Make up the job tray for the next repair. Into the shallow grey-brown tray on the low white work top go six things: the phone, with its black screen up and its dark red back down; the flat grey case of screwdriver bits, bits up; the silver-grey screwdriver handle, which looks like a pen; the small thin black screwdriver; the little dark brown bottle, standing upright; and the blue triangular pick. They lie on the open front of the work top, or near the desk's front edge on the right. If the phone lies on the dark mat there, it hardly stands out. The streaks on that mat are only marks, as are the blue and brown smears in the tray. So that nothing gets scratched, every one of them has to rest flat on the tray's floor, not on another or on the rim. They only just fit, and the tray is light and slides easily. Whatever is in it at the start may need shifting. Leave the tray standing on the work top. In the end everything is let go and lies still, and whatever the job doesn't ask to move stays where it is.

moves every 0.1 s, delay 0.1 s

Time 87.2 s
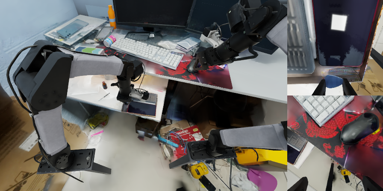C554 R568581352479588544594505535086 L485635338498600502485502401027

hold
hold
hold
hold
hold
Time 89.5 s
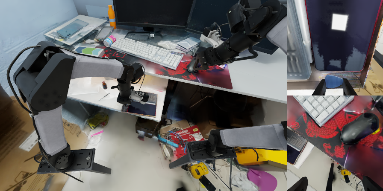C554 R568581352479588544594505535086 L485638338498600503484503401027

L500503500
L499503499
L499502499
L499502499
L499502499
L499502499
L499502499
L499502499
L499502499
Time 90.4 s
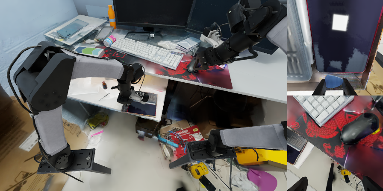C554 R568581352479588544594505535086 L485639338498600503484503401027

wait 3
L497500500
L495500500
L494500500
L493499501
L495498502
L496497502
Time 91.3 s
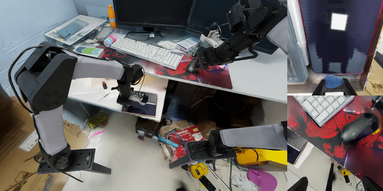C554 R568581352479588544594505535086 L485640337497600502484502401027

L497497503
L497497503
L497496504
L497496504
L498496504
L499496503
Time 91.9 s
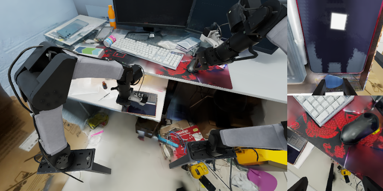C554 R568581352479588544594505535086 L484640337497600502484501401027

L500496502
L501496502
L501496502
L501496502
L501496501
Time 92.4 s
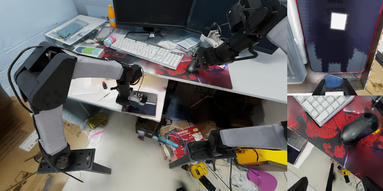C554 R568581352479588544594505535086 L483640337497600502483501401027

L501496501
L501497501
L501498501
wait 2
L500501500
L499503500
L499505500
L498507500
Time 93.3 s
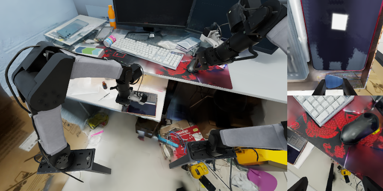C554 R568581352479588544594505535086 L483640337498600503483502401027

L500508500
L500509500
L500508500
L500507499
L499507499
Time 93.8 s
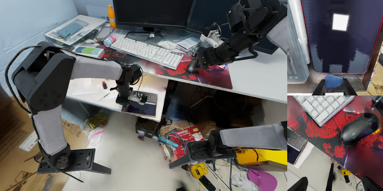C554 R568581352479588544594505535086 L484640338499600504483504401027

L499507498
L499507498
L499507498
L499506498
L499506498
L499506498
L499506498
L499505498
L499504498
L500502499
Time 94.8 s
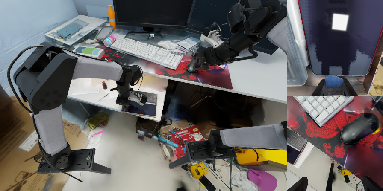C554 R568581352479588544594505535086 L484642338498600503483503401027

hold
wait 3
L500500500500500500514
L501500500500500500505
hold
L499500497
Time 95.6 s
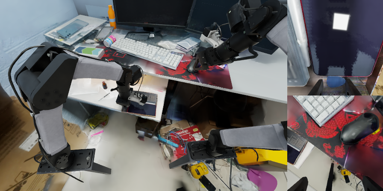C554 R568581352479588544594505535086 L484642338498600504483504401032

L500494498
L500488498
L500482498
L500477498
L501472500
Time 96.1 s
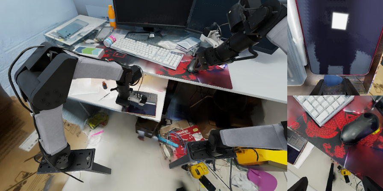C554 R568581352479588544594505535086 L483641337496600502483502401032

L502468501
L503465502
L504462502503500498500
L496467507503493495500
L489472512503486491500
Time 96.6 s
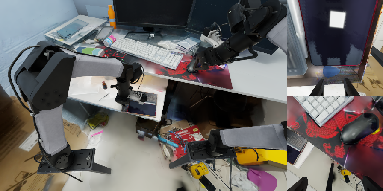C554 R568581352479588544594505535086 L482637337495600500484499401032

L483477517503480489500
L481481517502476487500
L484485516503476486500
L489487516504476484500
L491486518506476484500
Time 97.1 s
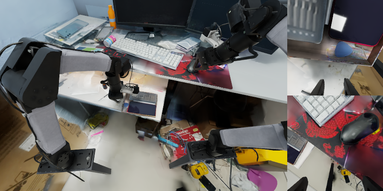C554 R568581352479588544594505535086 L472636343501600499511499401032

L491484521507475483500
L491484523509475483495
L491484524509475483495
L491484524510476484500
L492483526511476484500
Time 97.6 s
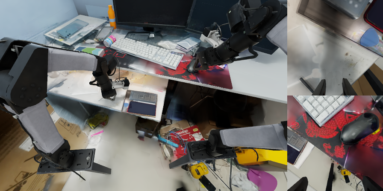C554 R568581352479588544594505535086 L462637349512599504540499409027

L492482526512477485500
L494481525512480486500
L497481524512483488500
L502480520511488490500
L503480519510490490500
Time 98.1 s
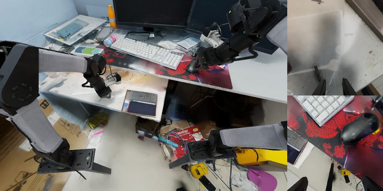C554 R568581352479588544594505535086 L456638353517598513561500420027

L502480518510491491500
L500480517510490491500
L499480517510490491500
L499479517511490491500
L500479518511491492500
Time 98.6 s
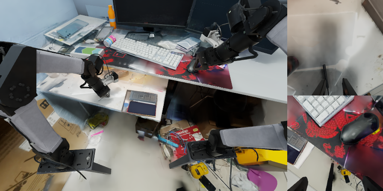C554 R568581352479588544594505535086 L453638355519597517568500427027

L503479516510493492500
L505478515509496493500
L506479513509497494500
L505479512508498494500
L505479512508498494500
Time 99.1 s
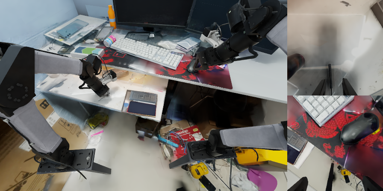C554 R568581352479588544594505535086 L452638356519596520571500430027

L505479512508498494500
L505481511507499495500
L504488507505499497500
L502496503
hold
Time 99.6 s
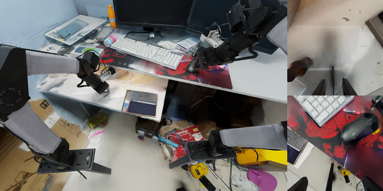C554 R568581352479588544594505535086 L453633359523593527573501431027

hold
hold
hold
L499509499
L498515499
L497519499
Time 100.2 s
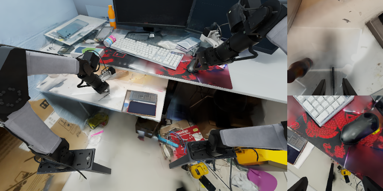C554 R568581352479588544594505535086 L453634359524593527573501431027

L497518500
L498517502
L499518502
L499520501
L499523499497501501500
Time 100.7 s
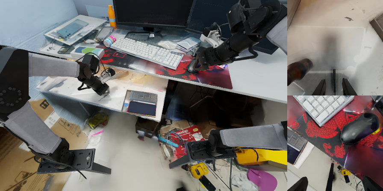C554 R568581352479588544594505535086 L453636359524592530573503432027

L499521498496501501500
L499520498497501501500
L499520499497501501500
L499519498497501501500
L498517498496501501500
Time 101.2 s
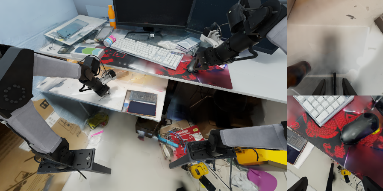C554 R568581352479588544594505535086 L453639360524592530573503432027

L498515497496501501500
L498514497497501501500
L499514497497501501500
L499514496497501501500
L499512496497501501500
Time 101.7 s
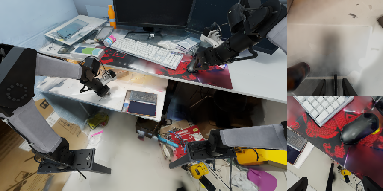C554 R568581352479588544594505535086 L453641360524593529573502432027

L499507497
L499507496
L499507496497501501500
L499505496497501501473
L499504496497501501473
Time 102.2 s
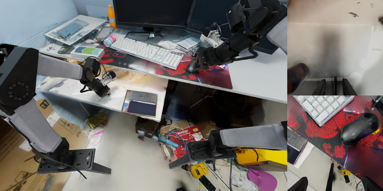C554 R568581352479588544594505535086 L453641361524592530573503432009

L500504494497501501491
L501504493496501502500
L501504493496501502500
L500504492496501502500
L500498493496501502497
L500492493496501502498
L500486494497501501498
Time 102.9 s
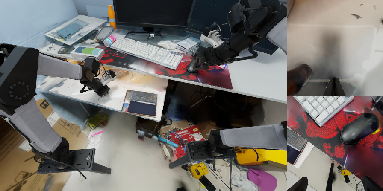C554 R568581352479588544594505535086 L453641361524592530574503432003

L500481494497501501498
L514478496500494499498
L527476499504487497498
L537473502508481495498
L541472505511477495498
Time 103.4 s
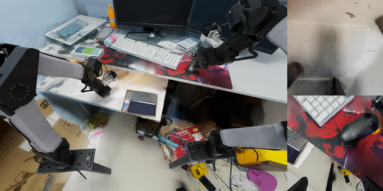C554 R568581352479588544594505535086 L458641357524593527577498437003

L539471511514473495498
L537470516516470495498
L524472517515476496498
L520470518515476496498
L518470518515477496498
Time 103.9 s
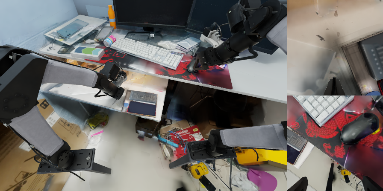C554 R568581352479588544594505535086 L472638356519590539589500455003

L519471517515478496498
L517472515514484497498
L514472516513485497498
L512473517513486497498
L514473517513487497498
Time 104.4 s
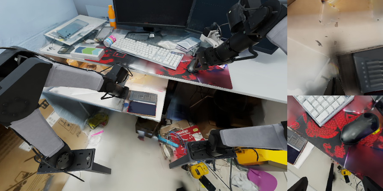C554 R568581352479588544594505535086 L477637357513587547596502471003

L516473517513488497498
L515474518512489498498
L515475518512489498498
L515477517511490498498
L512478515510490498498
